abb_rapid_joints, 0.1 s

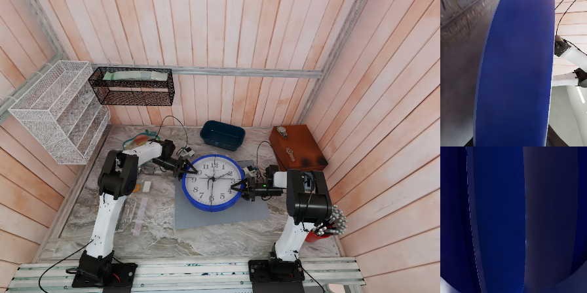R joints -5 106 48 -33 -82 -1, 285 -161 105, 8 99 -14, -3 -13 -99, 33. L joints -18 141 106 -65 78 12, 369 11 91, -34 -92 -20, -9 -18 98, 44. Camera -105 -59 853, 64 -5 -77, -3 -100 4
T_ROB_R: MoveAbsJ [-4.7,106.5,48.1,-33.4,-82.2,-0.7], vmax, fine, tool0;
T_ROB_R: g_MoveTo 33.2;
T_ROB_L: MoveAbsJ [-18.0,141.0,106.4,-65.5,78.4,11.8], vmax, fine, tool0;
T_ROB_L: g_MoveTo 43.5;

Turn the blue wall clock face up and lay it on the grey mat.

T_ROB_R: MoveAbsJ [-4.6,107.5,48.1,-32.3,-80.3,0.6], vmax, fine, tool0;
T_ROB_R: g_MoveTo 28.6;
T_ROB_L: MoveAbsJ [-17.9,141.4,106.1,-64.4,76.8,10.8], vmax, fine, tool0;
T_ROB_L: g_MoveTo 39.4;
